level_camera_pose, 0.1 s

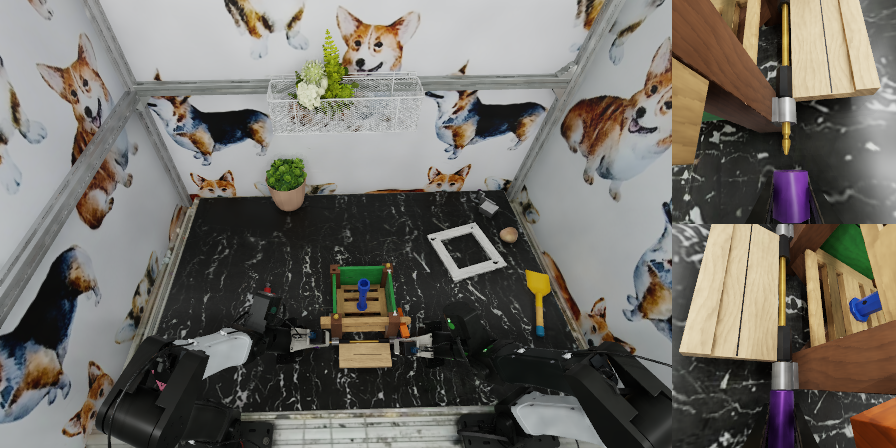R 162 860 338, -71 62 34, -1 -49 87, 16. L -70 864 333, 69 70 19, 2 24 -97, 22. Camera 891, -1 76 64, 100 1 0
R540715334429562534499451587016 L483716333569570519502524403022

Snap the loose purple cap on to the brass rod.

R540715334429562534499451587000 L485715334570569517502523403000
